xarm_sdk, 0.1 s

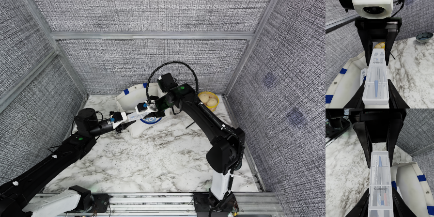R 337 30 283, 0 78 -62, 84 33 43, 36. L 312 89 281, 49 -85 -16, -81 -38 -45, 35. Camera -58 -56 795, 64 0 -77, -1 -100 0
right.set_servo_cartesian([336.8, 30.4, 282.9, 145.5, -41.2, 135.9])
right.set_gripper_position(325)
left.set_servo_cartesian([312.1, 89.3, 280.5, -110.0, -61.4, -132.3])
left.set_gripper_position(318)

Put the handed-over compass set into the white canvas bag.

right.set_servo_cartesian([336.6, 30.3, 283.1, 145.4, -41.2, 136.0])
right.set_gripper_position(0)
left.set_servo_cartesian([312.2, 89.4, 280.8, -109.9, -61.3, -132.4])
left.set_gripper_position(0)
